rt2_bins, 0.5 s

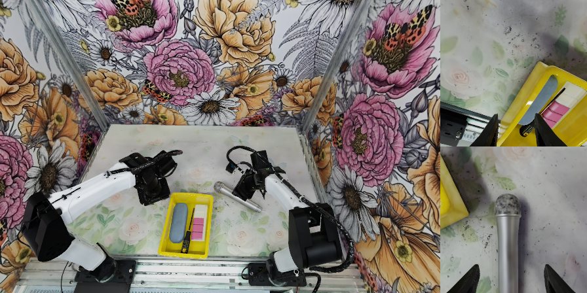R 306 -172 100, 28 46 -84, 86 -50 1, 69. L 223 139 140, 6 1 -100, 41 -91 1, 41. Camera -129 -93 895, 64 0 -77, 2 -100 1

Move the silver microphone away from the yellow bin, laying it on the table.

0 127 128 128 128 128 128 62 128 128 128 128 128 128 143
